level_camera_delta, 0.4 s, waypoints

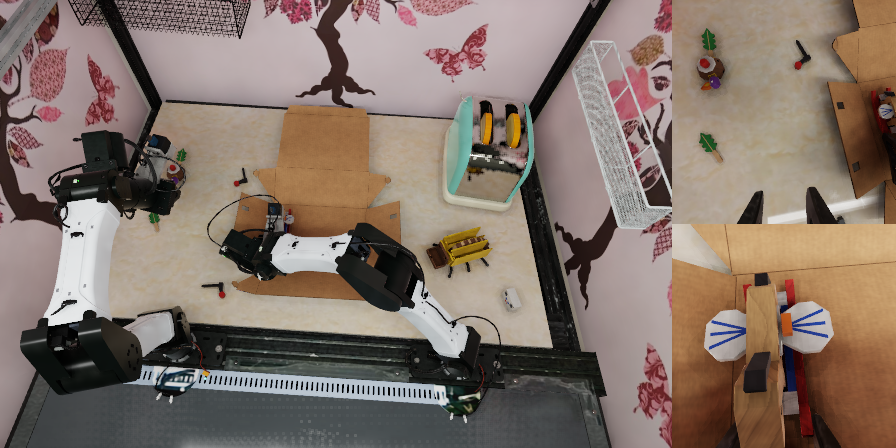R -125 895 464, 5 71 70, 100 -3 -4, 36. L -339 702 474, 16 82 55, 96 0 -28, 26. Camera 915, 2 87 50, 100 -2 0

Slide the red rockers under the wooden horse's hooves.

R505504498502500496517 L500500500500500500499
